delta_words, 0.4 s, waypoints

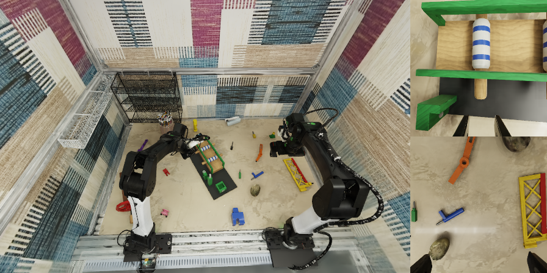R 362 700 449, 0 98 20, 100 0 3, 94. L -78 813 542, 39 86 32, 50 10 -86, 26. Camera 889, 0 78 63, 100 0 0

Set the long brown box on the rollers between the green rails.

R right 0 tipaway 0 L left 93 up 49 near 115 tipnear 5 ccw 7 tipright 3 open 56
